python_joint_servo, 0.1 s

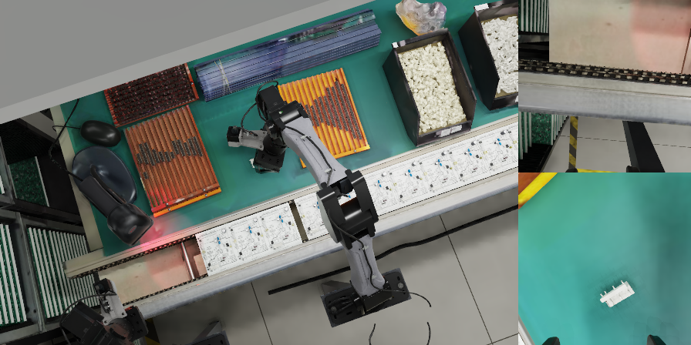R joints 9 129 102 -65 -22 -49, 407 -98 46, -10 38 -92, 82 -49 -29, 55. L joints 36 58 42 -65 5 30, 142 320 104, 17 2 -99, 9 -100 0, 30. Camera 149 -5 1337, 18 -6 -98, -33 -94 0
right.servo_j([0.154, 2.250, 1.783, -1.140, -0.388, -0.854])
right.gripper.move(0.055)
left.servo_j([0.620, 1.005, 0.731, -1.136, 0.094, 0.528])
left.gripper.move(0.030)

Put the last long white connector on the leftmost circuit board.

right.servo_j([0.125, 2.216, 1.754, -1.081, -0.485, -1.484])
right.gripper.move(0.056)
